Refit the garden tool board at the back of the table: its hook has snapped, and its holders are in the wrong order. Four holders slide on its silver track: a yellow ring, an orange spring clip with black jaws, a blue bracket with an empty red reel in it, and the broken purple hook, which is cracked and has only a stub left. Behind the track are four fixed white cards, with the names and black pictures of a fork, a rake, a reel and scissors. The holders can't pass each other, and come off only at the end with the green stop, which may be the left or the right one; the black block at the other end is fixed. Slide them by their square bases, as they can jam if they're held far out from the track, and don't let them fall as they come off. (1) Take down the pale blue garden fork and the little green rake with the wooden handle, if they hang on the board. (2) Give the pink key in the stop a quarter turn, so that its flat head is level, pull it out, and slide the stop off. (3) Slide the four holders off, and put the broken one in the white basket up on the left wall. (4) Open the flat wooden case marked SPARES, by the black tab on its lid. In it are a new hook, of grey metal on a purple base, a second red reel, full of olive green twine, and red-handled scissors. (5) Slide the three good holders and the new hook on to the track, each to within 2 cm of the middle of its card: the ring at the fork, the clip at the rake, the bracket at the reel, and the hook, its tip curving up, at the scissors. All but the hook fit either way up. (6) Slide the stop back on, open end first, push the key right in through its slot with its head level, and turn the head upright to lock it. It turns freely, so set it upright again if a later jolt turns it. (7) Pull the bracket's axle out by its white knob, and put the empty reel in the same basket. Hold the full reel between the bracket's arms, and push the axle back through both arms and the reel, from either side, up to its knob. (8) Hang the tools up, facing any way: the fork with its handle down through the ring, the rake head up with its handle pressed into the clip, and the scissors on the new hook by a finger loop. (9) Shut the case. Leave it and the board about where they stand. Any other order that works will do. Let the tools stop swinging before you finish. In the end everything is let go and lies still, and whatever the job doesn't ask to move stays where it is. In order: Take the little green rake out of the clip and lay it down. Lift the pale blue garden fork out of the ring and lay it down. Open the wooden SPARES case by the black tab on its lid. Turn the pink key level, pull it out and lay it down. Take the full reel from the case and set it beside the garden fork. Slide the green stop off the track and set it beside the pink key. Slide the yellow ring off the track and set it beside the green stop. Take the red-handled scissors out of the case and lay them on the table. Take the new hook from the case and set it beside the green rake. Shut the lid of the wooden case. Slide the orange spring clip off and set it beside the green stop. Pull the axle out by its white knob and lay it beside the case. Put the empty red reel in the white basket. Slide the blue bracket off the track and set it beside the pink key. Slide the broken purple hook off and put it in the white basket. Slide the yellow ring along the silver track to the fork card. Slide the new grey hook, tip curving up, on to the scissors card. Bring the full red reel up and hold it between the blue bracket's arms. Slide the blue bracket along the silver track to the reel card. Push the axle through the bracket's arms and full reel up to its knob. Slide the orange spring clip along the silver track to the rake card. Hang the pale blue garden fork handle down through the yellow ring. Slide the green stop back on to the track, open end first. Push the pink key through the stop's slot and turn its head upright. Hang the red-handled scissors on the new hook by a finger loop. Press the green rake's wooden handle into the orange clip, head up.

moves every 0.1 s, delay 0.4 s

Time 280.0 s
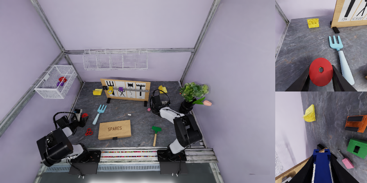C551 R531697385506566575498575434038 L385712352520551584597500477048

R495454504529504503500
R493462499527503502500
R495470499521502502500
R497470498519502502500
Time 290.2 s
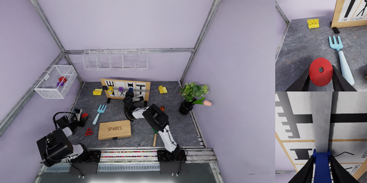C551 R479675400510505599495600495038 L385711352519551584597500477048

hold
hold
hold
hold
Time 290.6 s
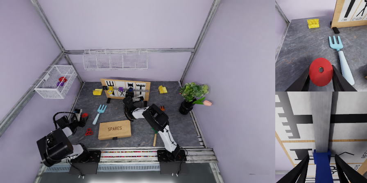C551 R479675400510505599495600495062 L385711352519551584597500477048

hold
R499501490
R498502479
R497502465
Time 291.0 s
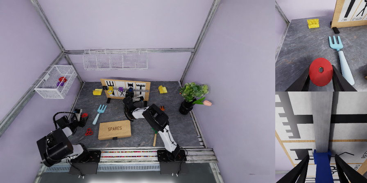C551 R479675400510505599496600495062 L385711352519551584597500477048

R495497456
R497487455501501503500
R500483462504498500500
R503486468505495496500
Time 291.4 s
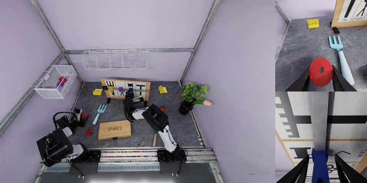C551 R479678397510506599498600494062 L385711352519551584597500477048

R505492478505491490500
R503494485506487486500
R499490488507483485500
R497487490508481484500
